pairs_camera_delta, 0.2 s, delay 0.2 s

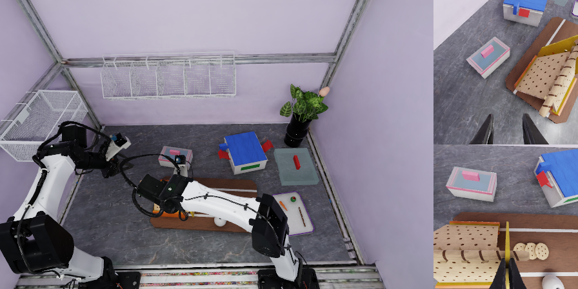R -106 140 790, 10 -11 99, 99 -2 -10, 5. L -321 65 805, 62 11 78, 54 66 -53, 31. Camera 881, -1 -64 -77

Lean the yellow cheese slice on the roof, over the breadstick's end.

R: position x=+4 y=+2 z=-1 rotation rx=-0.6 ry=+0.6 rz=-0.4 grip=-5 | L: position x=+0 y=+0 z=+0 grip=+1
